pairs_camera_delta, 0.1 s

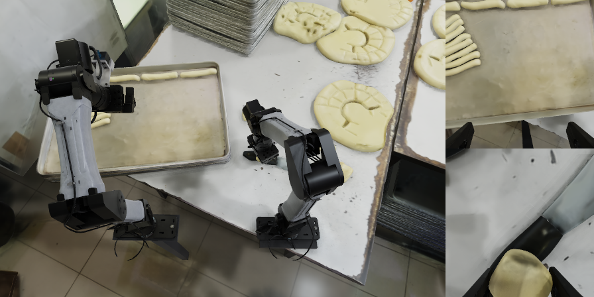R 145 21 979, 14 40 91, 46 79 -42, 56. L -295 -124 752, 2 -1 100, 100 0 -2, 94. Camera 925, -1 -46 -89

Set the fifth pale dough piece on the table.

R: position x=+1 y=-15 z=-24 rotation rx=+1.6 ry=-0.8 rz=-0.2 grip=-2 | L: position x=+0 y=+0 z=+0 grip=+1
